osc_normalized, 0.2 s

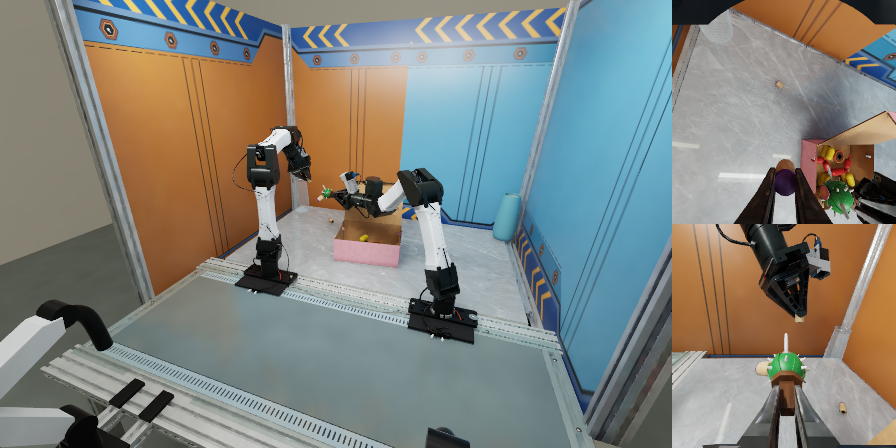R 327 171 237, 19 98 2, 97 -19 14, 14. L 375 321 284, 53 -21 -82, 18 -92 35, 18. Camera -828 -270 634, 86 33 -39, 36 -93 0

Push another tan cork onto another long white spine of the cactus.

[0.000, 0.000, -0.003, 0.000, 0.000, 0.000, 1.00, -0.116, -0.179, 0.155, -0.093, -0.005, 0.030, 1.00]
